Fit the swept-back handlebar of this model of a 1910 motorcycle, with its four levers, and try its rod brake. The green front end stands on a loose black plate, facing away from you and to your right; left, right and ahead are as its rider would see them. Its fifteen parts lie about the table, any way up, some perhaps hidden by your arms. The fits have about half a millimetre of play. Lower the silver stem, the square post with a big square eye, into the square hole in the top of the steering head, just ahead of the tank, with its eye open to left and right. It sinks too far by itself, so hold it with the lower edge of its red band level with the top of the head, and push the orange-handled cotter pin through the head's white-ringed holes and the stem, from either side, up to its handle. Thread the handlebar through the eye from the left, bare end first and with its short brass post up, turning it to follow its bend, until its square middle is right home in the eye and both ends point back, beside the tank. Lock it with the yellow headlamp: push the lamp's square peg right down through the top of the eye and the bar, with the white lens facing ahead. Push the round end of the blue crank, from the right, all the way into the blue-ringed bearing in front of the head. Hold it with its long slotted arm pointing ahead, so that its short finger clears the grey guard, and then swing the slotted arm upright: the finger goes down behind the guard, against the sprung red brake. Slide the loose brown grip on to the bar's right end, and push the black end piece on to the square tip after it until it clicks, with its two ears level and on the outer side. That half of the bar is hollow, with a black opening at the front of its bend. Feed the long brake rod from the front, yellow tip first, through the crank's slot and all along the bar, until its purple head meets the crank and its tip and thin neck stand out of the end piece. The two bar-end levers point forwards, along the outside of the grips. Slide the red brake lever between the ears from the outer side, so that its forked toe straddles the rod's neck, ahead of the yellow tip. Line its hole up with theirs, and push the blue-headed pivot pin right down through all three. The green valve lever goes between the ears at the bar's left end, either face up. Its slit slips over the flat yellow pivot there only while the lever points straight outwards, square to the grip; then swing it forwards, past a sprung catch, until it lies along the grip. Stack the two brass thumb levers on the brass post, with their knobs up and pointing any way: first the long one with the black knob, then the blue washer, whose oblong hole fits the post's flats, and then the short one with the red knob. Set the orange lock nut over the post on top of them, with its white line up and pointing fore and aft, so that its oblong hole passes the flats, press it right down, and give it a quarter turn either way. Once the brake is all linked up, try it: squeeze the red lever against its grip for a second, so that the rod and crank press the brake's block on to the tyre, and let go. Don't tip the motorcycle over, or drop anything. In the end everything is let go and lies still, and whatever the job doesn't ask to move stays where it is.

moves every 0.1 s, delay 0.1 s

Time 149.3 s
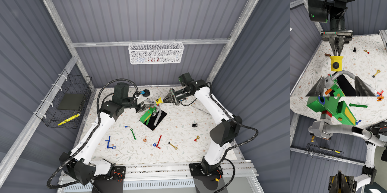C551 R524654362413548489523521405006 L508638350589532531523526406049

R494477488502498509496
R494478488502497508496
R493479487502497508496
R494479487502497508496
